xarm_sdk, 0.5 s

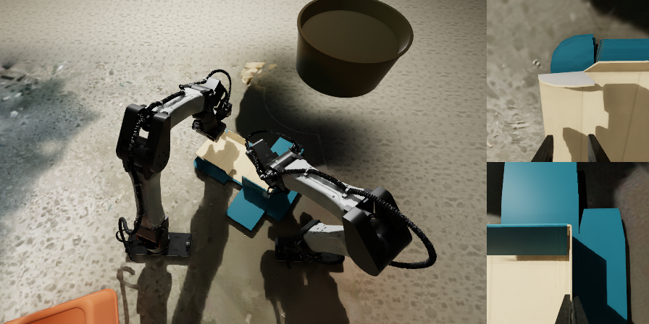R 217 -147 81, 43 -21 -88, -51 -86 -5, 1. L 377 96 65, 11 -5 -99, -53 -85 -2, 30. Camera -166 -41 842, 50 2 -87, 4 -100 0
right.set_servo_cartesian([216.6, -146.9, 81.2, -176.8, -28.7, -32.5])
right.set_gripper_position(13)
left.set_servo_cartesian([377.4, 95.6, 64.5, -179.1, -7.1, -32.0])
left.set_gripper_position(273)

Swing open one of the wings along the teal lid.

right.set_servo_cartesian([210.1, -152.6, 78.3, -179.2, -28.2, -31.4])
right.set_gripper_position(0)
left.set_servo_cartesian([419.2, 45.6, 52.4, -180.0, -6.5, -31.1])
left.set_gripper_position(449)
